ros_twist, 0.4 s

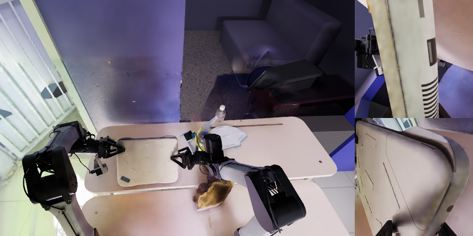R 341 -33 92, 35 86 -37, 76 -49 -42, 51. L 356 198 137, 13 -93 -35, 74 33 -59, 41. Camera -92 -4 800, 68 -5 -73, -5 -100 2

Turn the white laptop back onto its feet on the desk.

right_twist: {linear: {x: 0.060, y: -0.002, z: -0.021}, angular: {x: -0.01, y: 0.23, z: -0.50}}
right_gripper: {position: 0.046}
left_twist: {linear: {x: 0.072, y: -0.006, z: -0.049}, angular: {x: -0.01, y: 0.52, z: 0.08}}
left_gripper: {position: 0.039}
